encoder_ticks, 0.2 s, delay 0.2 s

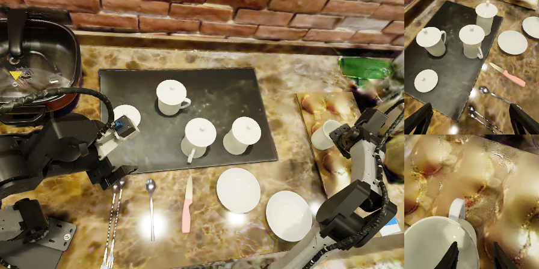R joints -19 130 109 -36 8 21, 534 -518 93, 47 -32 -82, -66 -75 -9, 43. L joints -42 51 60 -51 0 0, 198 130 259, 55 -50 -67, -67 -74 0, 92. Camera 1 14 862, 45 -7 -89, 25 -95 20
1832,3523,3290,1641,2144,2292,43,1565,2633,2730,1469,2047,2046,92

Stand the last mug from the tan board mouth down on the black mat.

1829,3523,3287,1661,2144,2296,42,1565,2633,2730,1469,2047,2046,93
